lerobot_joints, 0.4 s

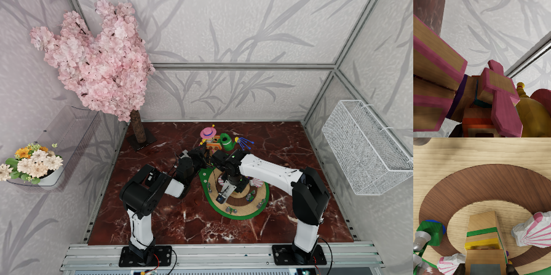R joints 48 108 85 -68 12 -92, 258 -69 84, 14 -15 -98, 65 76 -3, 31. L joints -31 108 39 70 -2 -117, 424 64 152, 88 -47 1, 21 41 89, 31. Camera -128 68 882, 64 -1 -77, -1 -100 0
{"right_j1.pos": 48.0, "right_j2.pos": 108.1, "right_j3.pos": 85.2, "right_j4.pos": -68.2, "right_j5.pos": 12.1, "right_j6.pos": -91.8, "right_grip.pos": 33, "left_j1.pos": -30.8, "left_j2.pos": 108.2, "left_j3.pos": 38.6, "left_j4.pos": 70.1, "left_j5.pos": -2.5, "left_j6.pos": -116.6, "left_grip.pos": 33}

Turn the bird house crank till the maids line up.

{"right_j1.pos": 47.8, "right_j2.pos": 107.9, "right_j3.pos": 85.3, "right_j4.pos": -68.5, "right_j5.pos": 11.0, "right_j6.pos": -92.0, "right_grip.pos": 58, "left_j1.pos": -30.8, "left_j2.pos": 108.2, "left_j3.pos": 38.6, "left_j4.pos": 70.1, "left_j5.pos": -2.5, "left_j6.pos": -116.6, "left_grip.pos": 0}
